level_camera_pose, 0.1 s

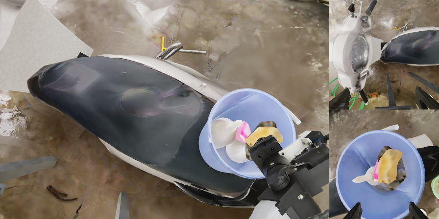R 344 685 -21, 28 90 32, 62 9 -78, 66. L -338 531 163, 22 87 43, 88 1 -47, 93. Camera 1853, 13 99 12, 99 -13 0
R586671245528590532562509422066 L415633291522587543588501453093

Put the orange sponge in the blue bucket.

R580660239530589535562509422066
